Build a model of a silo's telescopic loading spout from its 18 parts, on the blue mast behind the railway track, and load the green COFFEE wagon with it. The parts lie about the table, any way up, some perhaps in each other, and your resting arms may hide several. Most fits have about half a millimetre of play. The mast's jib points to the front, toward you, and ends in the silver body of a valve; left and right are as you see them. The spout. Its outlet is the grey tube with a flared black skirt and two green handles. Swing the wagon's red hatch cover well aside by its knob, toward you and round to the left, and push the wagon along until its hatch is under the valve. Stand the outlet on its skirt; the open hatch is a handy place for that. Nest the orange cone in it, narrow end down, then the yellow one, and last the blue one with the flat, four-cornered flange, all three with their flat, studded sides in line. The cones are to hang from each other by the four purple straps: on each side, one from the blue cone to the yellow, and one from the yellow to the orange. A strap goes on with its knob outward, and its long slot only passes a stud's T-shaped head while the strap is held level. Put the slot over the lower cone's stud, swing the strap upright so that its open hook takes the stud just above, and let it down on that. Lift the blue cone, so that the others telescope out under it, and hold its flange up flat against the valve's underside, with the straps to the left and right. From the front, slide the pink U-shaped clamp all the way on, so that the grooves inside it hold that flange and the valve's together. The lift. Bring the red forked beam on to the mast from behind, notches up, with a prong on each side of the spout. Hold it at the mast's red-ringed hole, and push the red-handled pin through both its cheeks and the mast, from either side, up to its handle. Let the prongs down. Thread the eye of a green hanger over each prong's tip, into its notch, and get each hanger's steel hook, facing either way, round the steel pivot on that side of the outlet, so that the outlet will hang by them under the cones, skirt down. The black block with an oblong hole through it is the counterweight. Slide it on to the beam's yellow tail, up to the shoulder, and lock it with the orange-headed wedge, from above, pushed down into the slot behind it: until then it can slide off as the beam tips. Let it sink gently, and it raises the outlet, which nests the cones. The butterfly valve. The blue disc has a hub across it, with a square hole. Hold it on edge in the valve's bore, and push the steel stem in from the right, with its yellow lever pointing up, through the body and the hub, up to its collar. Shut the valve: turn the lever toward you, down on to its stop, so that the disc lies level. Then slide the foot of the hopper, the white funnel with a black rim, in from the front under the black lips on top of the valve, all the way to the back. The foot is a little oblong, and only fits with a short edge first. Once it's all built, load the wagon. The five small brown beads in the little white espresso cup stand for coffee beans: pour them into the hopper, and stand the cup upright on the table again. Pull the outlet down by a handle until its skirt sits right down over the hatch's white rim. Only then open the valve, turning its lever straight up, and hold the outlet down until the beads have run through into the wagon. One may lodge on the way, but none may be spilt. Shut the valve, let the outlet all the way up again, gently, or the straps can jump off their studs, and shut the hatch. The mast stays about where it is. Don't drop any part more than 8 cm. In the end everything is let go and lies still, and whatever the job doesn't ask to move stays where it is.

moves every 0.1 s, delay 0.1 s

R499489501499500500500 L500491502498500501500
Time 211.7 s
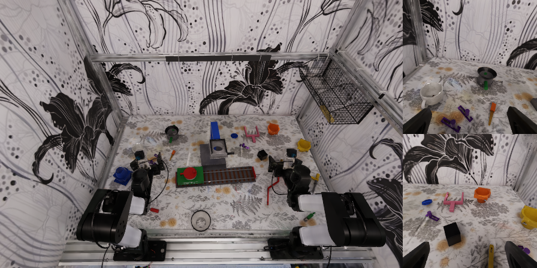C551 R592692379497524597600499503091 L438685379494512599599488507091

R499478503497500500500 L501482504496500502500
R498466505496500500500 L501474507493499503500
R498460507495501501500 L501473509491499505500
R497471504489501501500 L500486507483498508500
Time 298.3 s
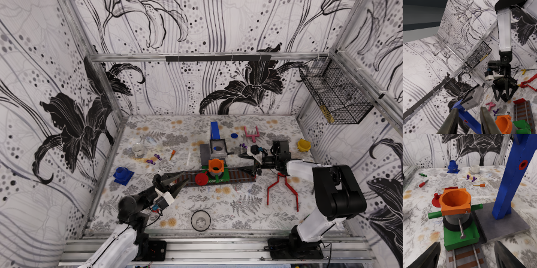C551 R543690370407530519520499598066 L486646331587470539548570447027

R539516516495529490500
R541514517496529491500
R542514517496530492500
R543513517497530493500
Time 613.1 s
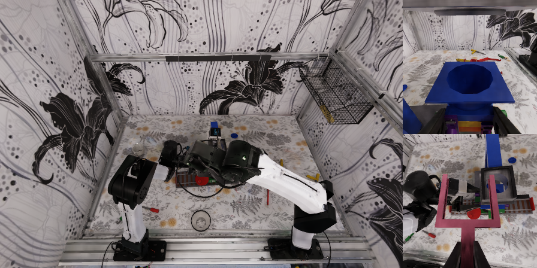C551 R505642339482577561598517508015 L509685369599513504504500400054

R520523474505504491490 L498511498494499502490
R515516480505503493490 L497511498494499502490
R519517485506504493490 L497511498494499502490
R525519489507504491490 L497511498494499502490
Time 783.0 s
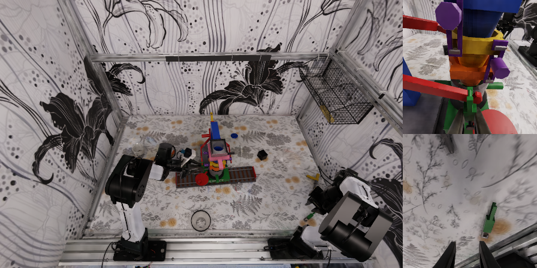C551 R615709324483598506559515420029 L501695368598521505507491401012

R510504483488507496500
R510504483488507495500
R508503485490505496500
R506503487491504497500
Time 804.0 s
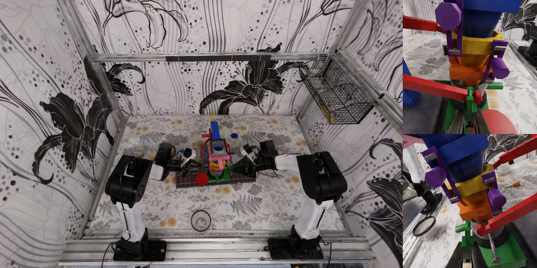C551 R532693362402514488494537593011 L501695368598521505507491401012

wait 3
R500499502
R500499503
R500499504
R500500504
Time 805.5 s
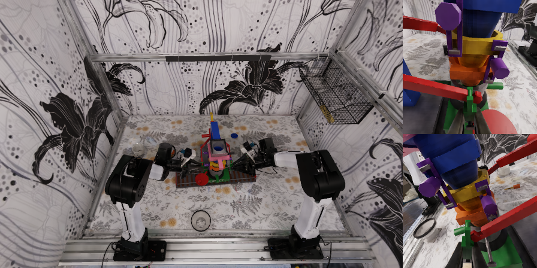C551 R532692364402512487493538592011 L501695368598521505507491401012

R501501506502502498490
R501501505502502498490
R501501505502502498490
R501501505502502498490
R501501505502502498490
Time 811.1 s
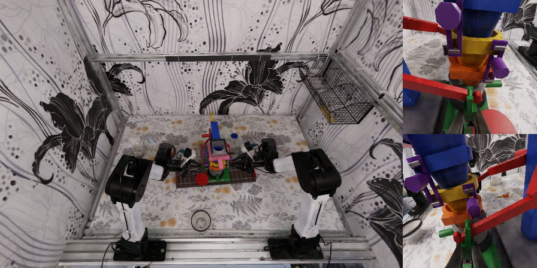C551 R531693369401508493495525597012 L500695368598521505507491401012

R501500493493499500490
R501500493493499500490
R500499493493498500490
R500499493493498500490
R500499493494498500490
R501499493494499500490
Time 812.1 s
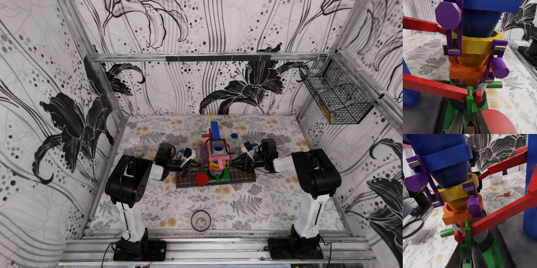C551 R532693369401508492494528596012 L500695368598521505507491401012

R500498495496499500490
R501497496497500500490
R501497497
R500497498
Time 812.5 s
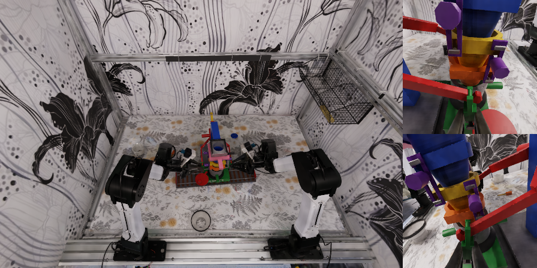C551 R532694368401508491494530595012 L501695368598521505507491401012

R500497498
R500497498
R500497499
R500497499
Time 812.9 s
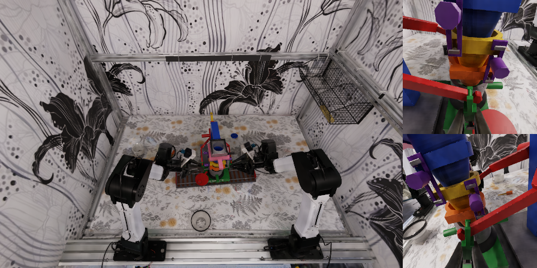C551 R532694368401508491494531595012 L501695368598521505507491401012

R500497499
R500497499
R500497499
R500497500
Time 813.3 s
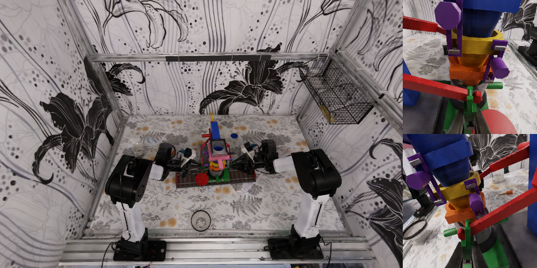C551 R532694368401508491494531595012 L501695368598521505507491401012

R501497499
R501497499
R500498498
R500498498
R500498498
R500498498
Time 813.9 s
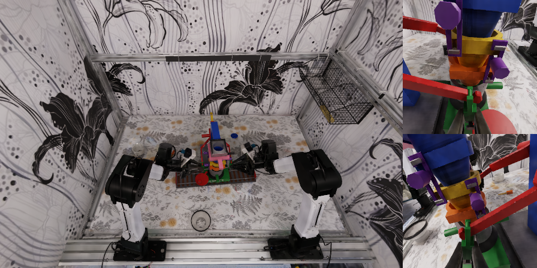C551 R532694367401508491494532595012 L501695368598521505507491401012

R500498498
R500498499
R500496501
R500497501
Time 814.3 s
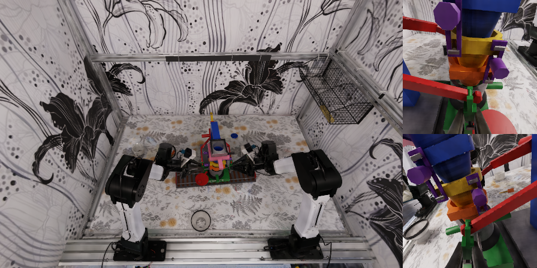C551 R532695366401508491494533594012 L501695368598521505506491401012

R500497501
R500498501
hold
R499499501
hold
R500500501
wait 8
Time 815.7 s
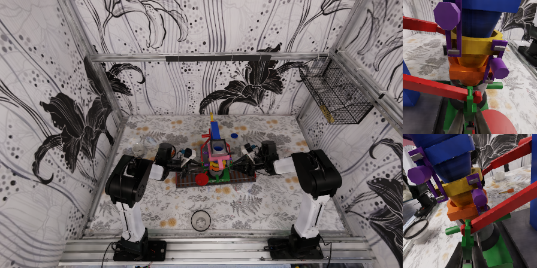C551 R532695366401508491494533594012 L501695368598521505506491401012

hold
R499500501502499500490
R499500501503499500490
R499500502503499501490
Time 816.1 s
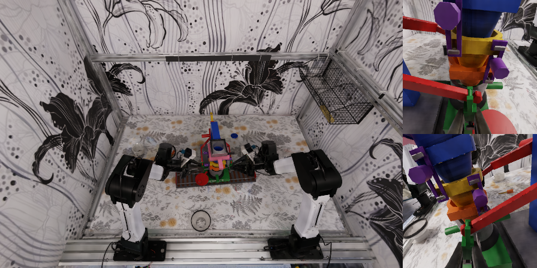C551 R532695367401508492494530595012 L501695368598521505506491401012

R500500502503499501490
R500499502
R500499502502499501490
R499499502502499501490
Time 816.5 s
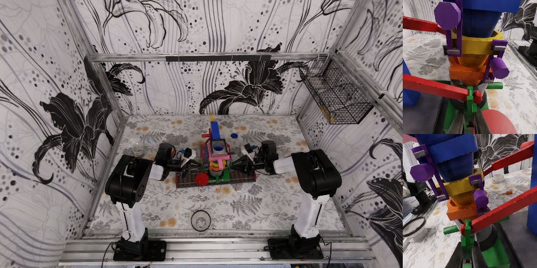C551 R532695367401508492494527596012 L501695368598521505507491401012

hold
hold
hold
hold
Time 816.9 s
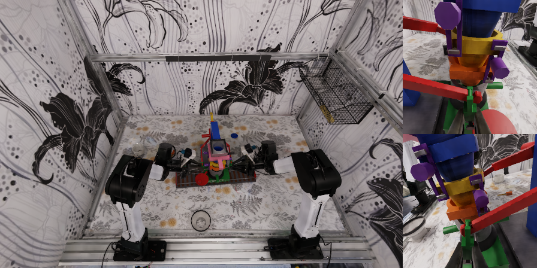C551 R532695367401508491494526596012 L501695368598521505507491401012

hold
hold
hold
hold
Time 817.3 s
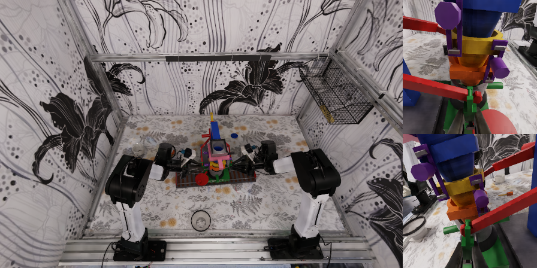C551 R532695367401507491493526596012 L501695368598521505507491401012

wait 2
R500499502502500500490
R500499502504500500490
R500499502505500500490
R500500502506500500490
R500500503506500500490
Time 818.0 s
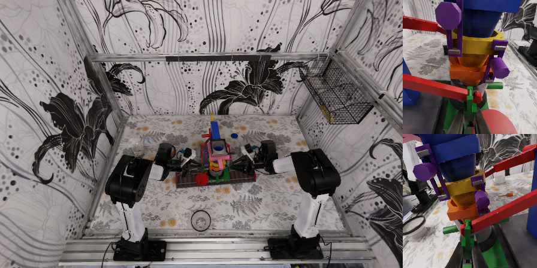C551 R532695367401507490492524597012 L501695368598521505507491401012

R500500503506500500490
R500500502506500500490
R500500502506500500490
R500500502506500500490
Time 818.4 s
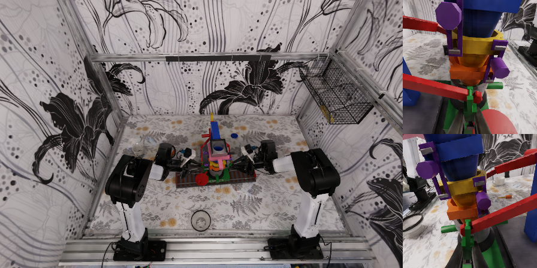C551 R532695368401507490492519598012 L500695368598521505507491401012

R500500502505500500490
R500500502505500500490
R500500503505501500490
R500500503505501500490
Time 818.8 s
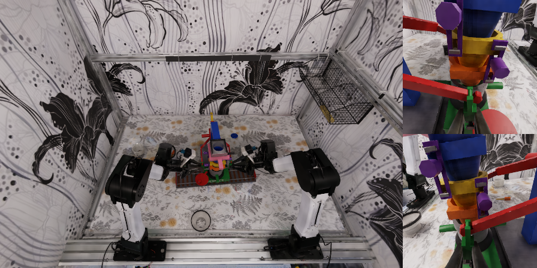C551 R532695368401507490491514599012 L500695368598521505507491401012

R500500503506500500490
R500500503506500500490
R500499503507500500490
R500500503506500500490
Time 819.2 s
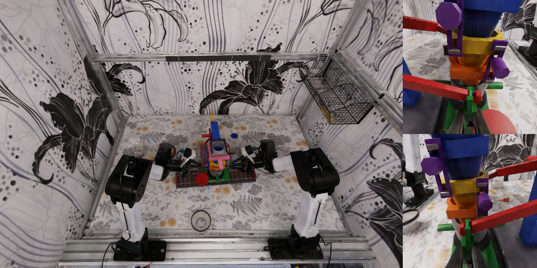C551 R532695368401508490491510599012 L500695368598521505507491401012

R500500502506501500490
R500500503505501500490
R500500503506501500490
R500500502504501500490
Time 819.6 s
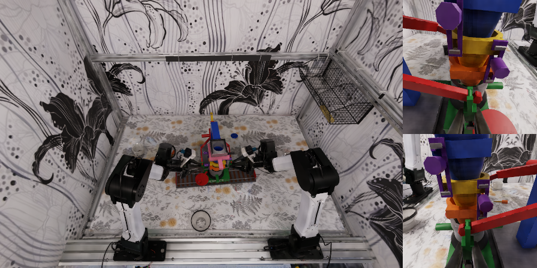C551 R531695369401507490490505599012 L500695368598521505507491401012

R500500502503501500490
hold
hold
hold
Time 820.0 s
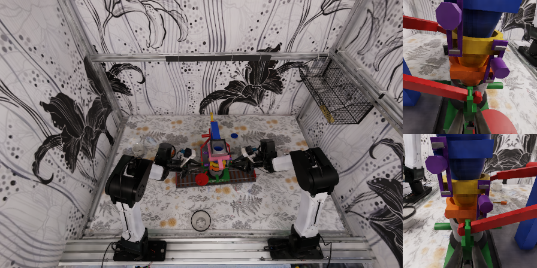C551 R531695369401507490490502599012 L500695368598521505507491401012

hold
hold
hold
hold
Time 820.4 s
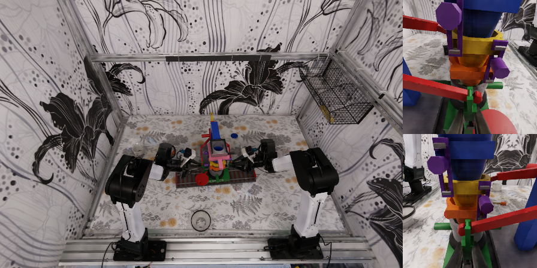C551 R531694369401507490490501600012 L500695368598521505507491401012

hold
R500501501500500499514 L500500500500500500514
R500500501500500499510 L500500500500500500510
R500500501501500499508 L500500499500500500508
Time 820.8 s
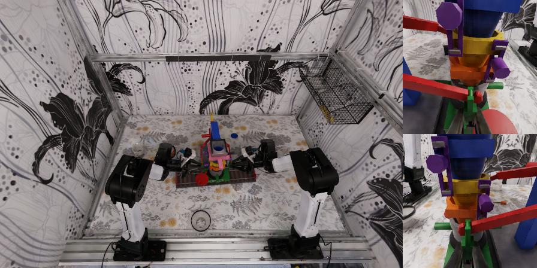C551 R531695369401507490490503599017 L500695369598521506508492401018

R500498502 L500501495
R499496503 L500501494
R500495503 L500501494
R500496502 L500501494
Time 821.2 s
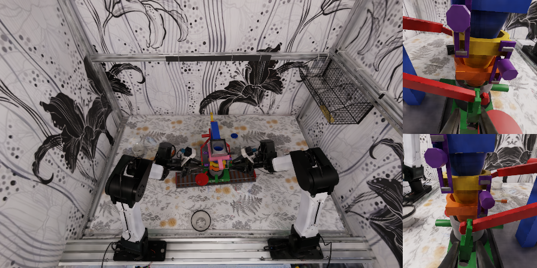C551 R532696369401508490491503600022 L500695369597522507509493401022

R508497501501500498500 L492500494
R515496502501500495500 L485498494
R515496501501501495500 L485498494
R516499495499500494500 L484496493
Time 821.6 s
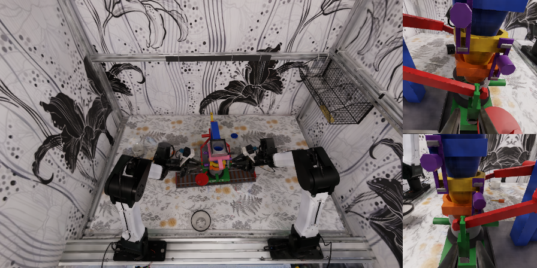C551 R534694372401511491491500600022 L498695369597521507509491401022

R515504489497500494500 L486494493
R514502491497499494500 L487493491
R513503491496499495500 L489493492500503499500
R511505490495499496500 L491493492500503499500
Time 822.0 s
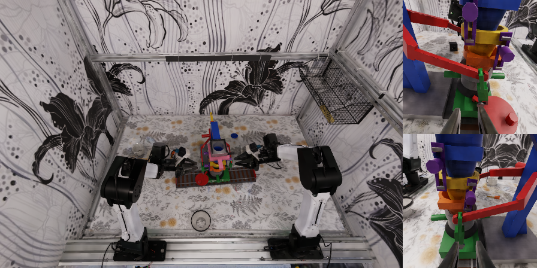C551 R538692373402516492492497600022 L493695369597522509511491401022

R510508490494499496500 L492492493500504499500
R510509491493500496500 L493490494501504499500
R509508494494500496500 L493489495502503498500
R506507494494500498500 L496490494501503498500
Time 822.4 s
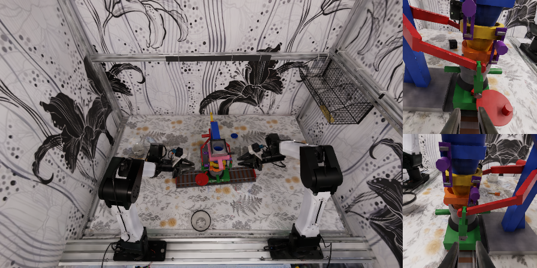C551 R542692372402521492491497600022 L490695369597523508511490401022

R503506495494500499500 L498491494501503498500
R501507495494500499500 L500492495501503498500
R501506496494500500500 L500491496501503498500
R501506496494500500500 L501490497501503498500
